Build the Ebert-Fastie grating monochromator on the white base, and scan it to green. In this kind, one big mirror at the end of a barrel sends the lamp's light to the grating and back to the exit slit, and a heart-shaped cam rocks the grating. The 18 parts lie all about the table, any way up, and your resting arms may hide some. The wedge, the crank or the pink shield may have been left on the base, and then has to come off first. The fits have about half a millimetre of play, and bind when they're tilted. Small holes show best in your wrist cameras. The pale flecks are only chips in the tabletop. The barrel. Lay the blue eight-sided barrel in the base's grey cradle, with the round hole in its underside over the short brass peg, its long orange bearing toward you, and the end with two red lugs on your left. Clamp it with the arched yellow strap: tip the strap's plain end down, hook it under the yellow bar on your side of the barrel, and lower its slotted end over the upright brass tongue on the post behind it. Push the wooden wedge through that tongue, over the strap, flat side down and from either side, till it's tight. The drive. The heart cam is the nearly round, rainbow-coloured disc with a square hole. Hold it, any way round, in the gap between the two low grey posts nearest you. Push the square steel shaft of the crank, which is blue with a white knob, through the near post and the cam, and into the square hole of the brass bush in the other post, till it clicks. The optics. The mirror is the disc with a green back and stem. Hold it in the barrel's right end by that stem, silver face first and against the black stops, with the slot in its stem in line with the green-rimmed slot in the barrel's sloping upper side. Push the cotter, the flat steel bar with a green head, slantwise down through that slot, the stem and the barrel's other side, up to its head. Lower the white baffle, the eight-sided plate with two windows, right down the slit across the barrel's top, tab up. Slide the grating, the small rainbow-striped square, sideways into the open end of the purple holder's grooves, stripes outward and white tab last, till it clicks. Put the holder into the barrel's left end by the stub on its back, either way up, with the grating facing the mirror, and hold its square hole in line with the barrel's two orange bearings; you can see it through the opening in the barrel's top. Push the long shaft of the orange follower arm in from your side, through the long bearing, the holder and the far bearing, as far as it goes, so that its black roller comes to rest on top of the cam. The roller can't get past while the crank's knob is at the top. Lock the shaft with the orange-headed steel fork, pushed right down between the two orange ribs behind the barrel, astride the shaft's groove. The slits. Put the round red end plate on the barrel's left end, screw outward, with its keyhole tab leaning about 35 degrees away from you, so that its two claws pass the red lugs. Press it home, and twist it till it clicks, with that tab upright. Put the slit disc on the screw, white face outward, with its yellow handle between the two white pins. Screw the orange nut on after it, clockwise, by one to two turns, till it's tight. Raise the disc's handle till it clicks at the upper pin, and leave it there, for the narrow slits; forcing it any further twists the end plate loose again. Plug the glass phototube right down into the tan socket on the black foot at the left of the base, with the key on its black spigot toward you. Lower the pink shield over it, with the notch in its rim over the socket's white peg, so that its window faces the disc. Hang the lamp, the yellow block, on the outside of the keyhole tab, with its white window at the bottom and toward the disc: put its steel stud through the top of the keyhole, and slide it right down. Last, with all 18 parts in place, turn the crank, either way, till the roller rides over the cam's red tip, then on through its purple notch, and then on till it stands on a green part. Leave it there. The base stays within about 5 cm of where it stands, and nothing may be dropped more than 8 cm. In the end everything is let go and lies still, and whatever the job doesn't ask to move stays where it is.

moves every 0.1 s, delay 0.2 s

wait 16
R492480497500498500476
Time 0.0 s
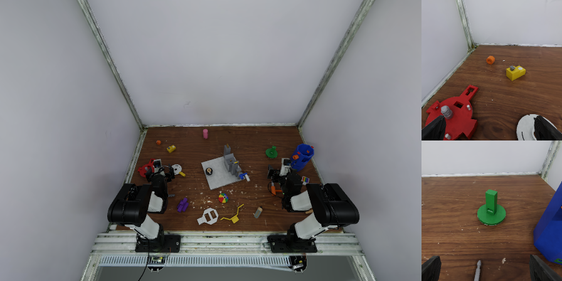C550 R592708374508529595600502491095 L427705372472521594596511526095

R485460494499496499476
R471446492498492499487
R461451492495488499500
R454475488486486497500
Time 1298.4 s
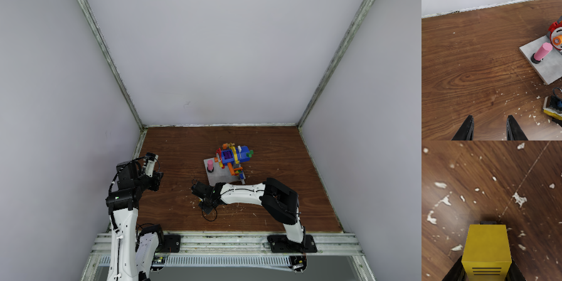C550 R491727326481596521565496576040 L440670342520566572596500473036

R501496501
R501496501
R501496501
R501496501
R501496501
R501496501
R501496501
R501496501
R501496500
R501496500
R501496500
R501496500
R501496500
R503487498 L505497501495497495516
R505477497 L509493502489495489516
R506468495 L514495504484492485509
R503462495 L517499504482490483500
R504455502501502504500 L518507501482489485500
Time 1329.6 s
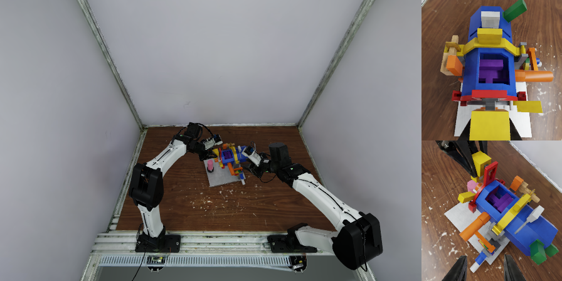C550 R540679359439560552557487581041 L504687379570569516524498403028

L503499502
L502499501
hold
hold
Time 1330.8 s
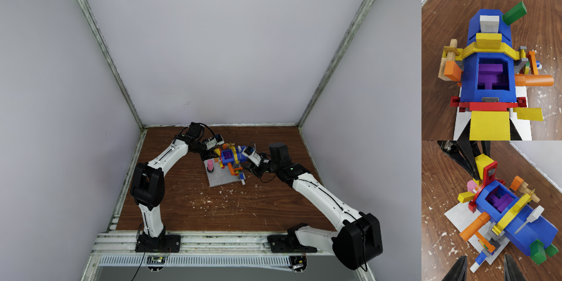C550 R540679359439560552557487581041 L506687379570569516524498403028

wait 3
L500501500
L500503500
L500505500
L500506500
L500508500
L500509500
L500510500
L500509500
L500509500
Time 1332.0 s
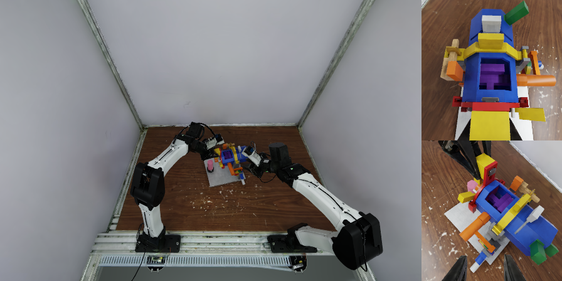C550 R540679359439560552557487581041 L506687380570570517524499403028

L500510499
L500509499
L499509499
L499509499
L499509499
L499509499
L499510499
L500509498
L499507498
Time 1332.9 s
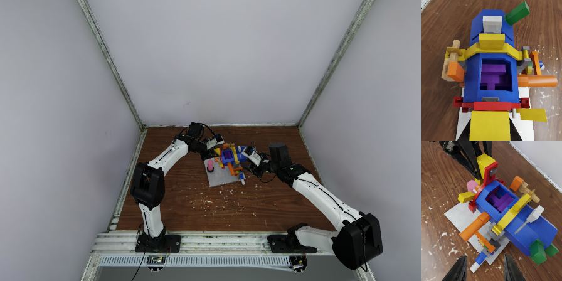C550 R540679359439560552557487581041 L506688380570569517524500403028

L500506498
L500506498
L499506498
L499506498
L500506498
L500506498
L499506498
L499506498
L499506498
L500506498
L500504497
L500501496499500502490
L501502495
L501502494
L501502493
L501502492
L501502491
L501503491
L501502491
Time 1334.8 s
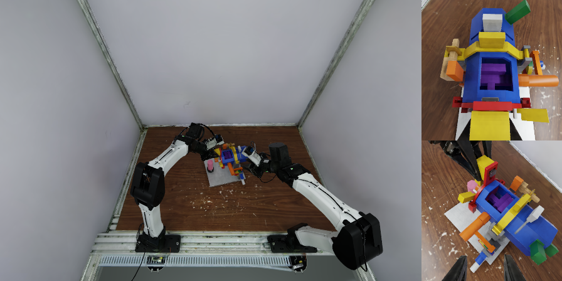C550 R540679359439560552557487581041 L506688380570569517524500403028

L501501492
L501501493
L501502494
L500501497
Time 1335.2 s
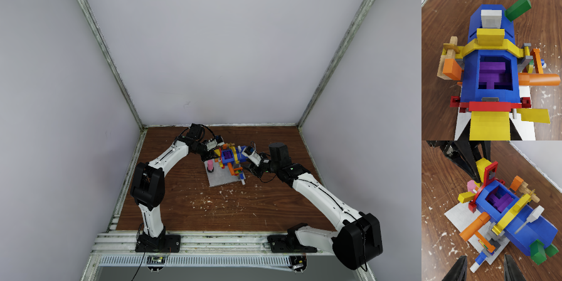C550 R540679359439560552557487581041 L506689380569570518524500403028

L500500499
L500500499
hold
hold
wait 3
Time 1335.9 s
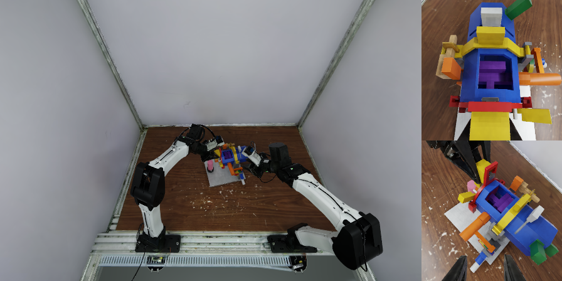C550 R540679359439560552557487581041 L506690380569570517524500403028

hold
hold
hold
hold
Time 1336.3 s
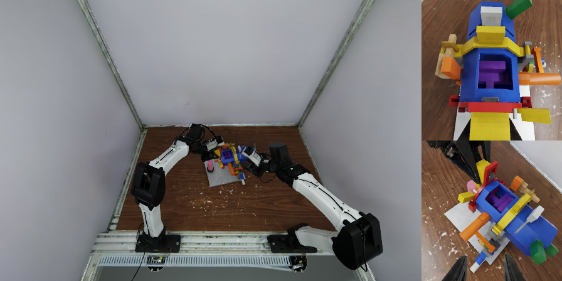C550 R540679359439560552557487581041 L506690380569570517524500403028

L500501500
L500502500
L500504500
L500506500
L500505500
L500505500
L500506500
L500506500
L500505500
L500505500
L500505500
L500505500
L500505500
L500505500
L500505500
L500504499
L500502500
hold
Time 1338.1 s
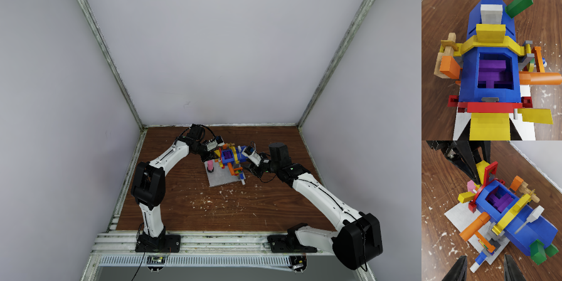C550 R540679359439560552557487581041 L506691380569571517524499403028

hold
L500501500500501500514
L500501500500501500510
L500501499500501500507
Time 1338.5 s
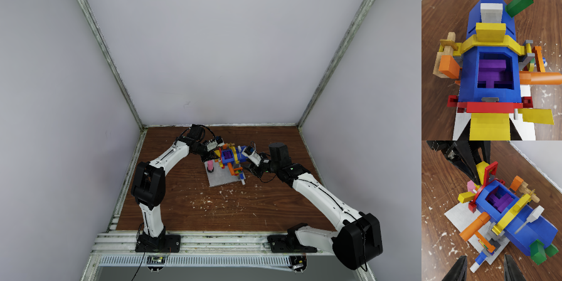C550 R540679359439560552557487581041 L506691380569570517524499403029

hold
hold
hold
hold
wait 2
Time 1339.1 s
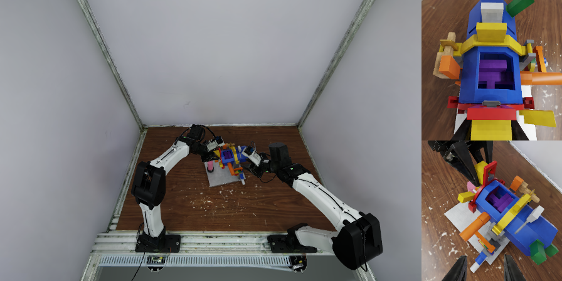C550 R540679359439560552557487581041 L506691380569570517524500403038

hold
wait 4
R502504491495506499495 L489500497
R503508481490513499495 L480500495
R503518474487519498500 L473500492
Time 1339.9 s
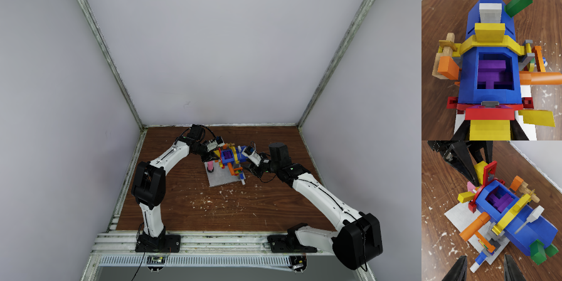C550 R540679359440560552557487581040 L507691380569570516523500403038

R506530471486524497500 L467494493
R510542475486527496500 L464482494503497500500
R514546479487530496500 L461475494504495500500
R515534489491526497500 L469477494504495500500
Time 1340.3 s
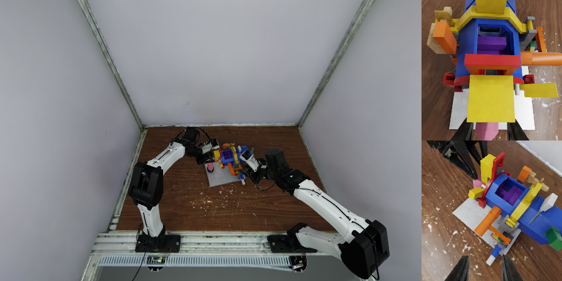C550 R537681351446565554566493575037 L498695378568572514524497403038

R516528492495525498500 L469475493503492501500
R516525494498525499500 L468475493502490501500
R515526492499523500500 L466475493502488502500
R515525493502524501500 L461474493502485503500
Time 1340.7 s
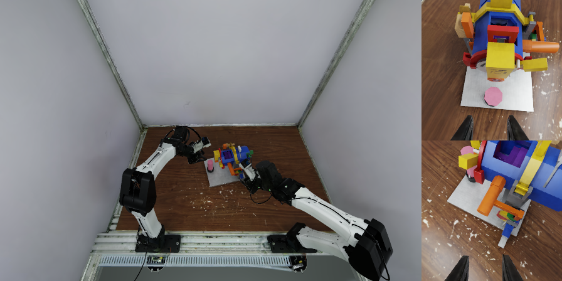C550 R538692345460572557580497560037 L488688377567571521530500405038

R516523496504525502500 L459475491501482503500
R515520497505524503500 L462479490500482503500
R515522504507524504500 L461480487500480503500
R516524509509524505500 L460480485500479503500
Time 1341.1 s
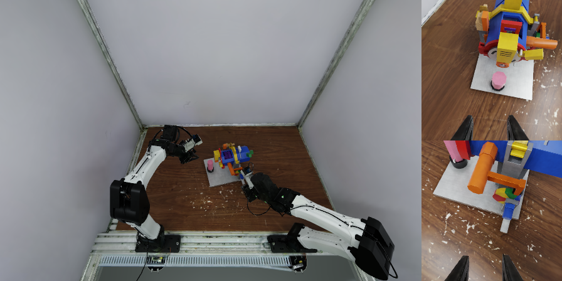C550 R540701340471573562589497545037 L478681375563571531542503409038

R515523510509521505500 L464483486500481502500
R509521518507516504500 L463483484500480502500
R503516525506511504500 L462484482500479501500
R500511525505507503500 L467488483499481501500
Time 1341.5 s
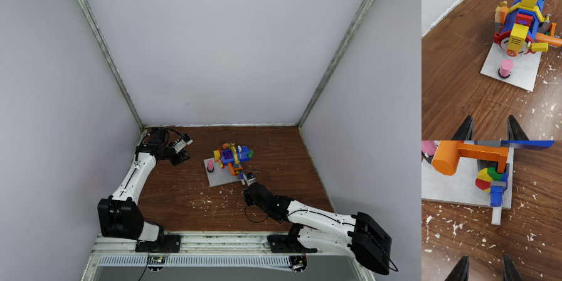C550 R543709340481570569596497529037 L467674370556571542556504418038

R503506518505505502500 L466487480500479501500
R503501510504503501500 L466489477500478500500
R504502505503502500500 L470493480499481500500
R506504503501502498500 L470493477500479499500
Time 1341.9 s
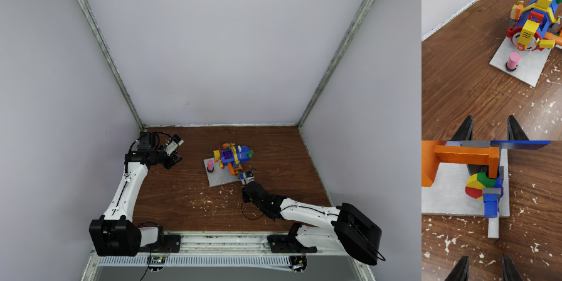C550 R542712345483567573597500523037 L458670364548570552570505428038

R508506502500502497500 L470494475500478499500
R509507501500502497500 L474498479499481499500
R509507501500502497500 L476497479500481499500
R508507501500502497500 L478500481500482498500
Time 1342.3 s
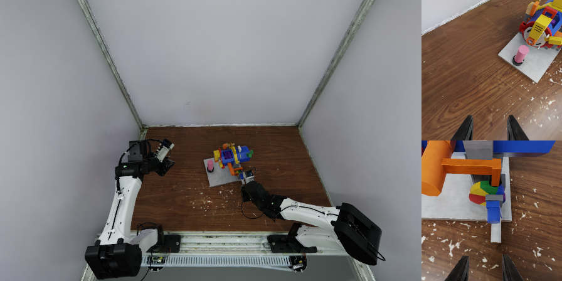C550 R541711346482565574597501523037 L450668356539570560581504442038

R509507501500502497500 L478503479499481498500
R509507501500502496500 L482500485500485499500
R509507501500502496500 L485501489500487499500
R509508501500502496500 L486506491500488499500
